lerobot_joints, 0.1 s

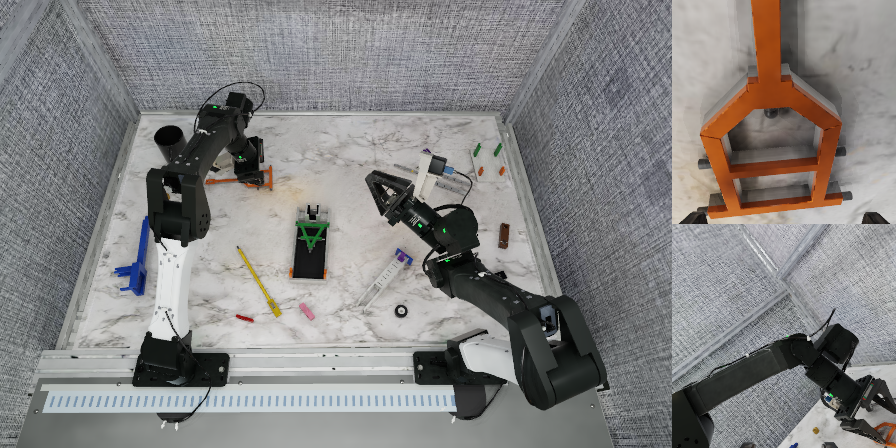R joints 20 71 25 64 -30 49, 305 -104 295, 61 75 26, 70 -35 -62, 30. L joints -10 144 131 -67 12 -105, 510 171 39, 13 -25 -96, 99 8 11, 69. Camera -144 -15 923, 48 -2 -87, -1 -100 2
{"right_j1.pos": 20.2, "right_j2.pos": 70.8, "right_j3.pos": 24.6, "right_j4.pos": 63.7, "right_j5.pos": -29.6, "right_j6.pos": 49.2, "right_grip.pos": 32, "left_j1.pos": -10.2, "left_j2.pos": 144.0, "left_j3.pos": 130.7, "left_j4.pos": -67.0, "left_j5.pos": 12.4, "left_j6.pos": -105.4, "left_grip.pos": 74}

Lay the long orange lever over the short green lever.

{"right_j1.pos": 20.2, "right_j2.pos": 70.8, "right_j3.pos": 24.6, "right_j4.pos": 63.7, "right_j5.pos": -29.6, "right_j6.pos": 49.2, "right_grip.pos": 32, "left_j1.pos": -10.1, "left_j2.pos": 144.3, "left_j3.pos": 130.5, "left_j4.pos": -67.6, "left_j5.pos": 12.6, "left_j6.pos": -105.3, "left_grip.pos": 75}
